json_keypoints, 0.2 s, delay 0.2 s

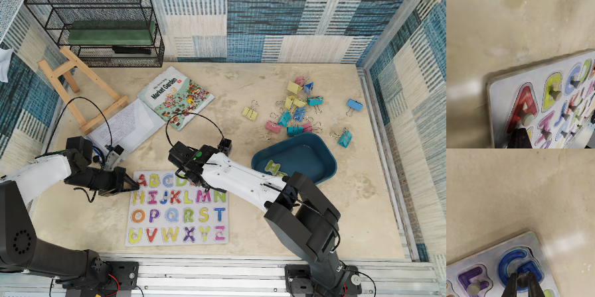R 276 -16 26, 23 -16 -96, -35 -93 7, 8. L 247 244 18, 2 -64 -76, 7 -76 64, 0. Camera 47 -41 791, 40 2 -92, 2 -100 -1
{"right": {"points": [248.1, 4.1, 140.8, 280.7, -2.2, 24.6, 270.7, -28.8, 26.7]}, "left": {"points": [244.3, 320.9, 109.8, 248.0, 235.9, 24.6, 246.7, 251.2, 11.7]}}

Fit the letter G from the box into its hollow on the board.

{"right": {"points": [249.9, 1.8, 140.3, 282.6, -8.3, 24.8, 274.9, -28.7, 26.4]}, "left": {"points": [242.0, 322.9, 101.9, 243.6, 243.3, 11.5, 242.0, 259.3, -0.4]}}
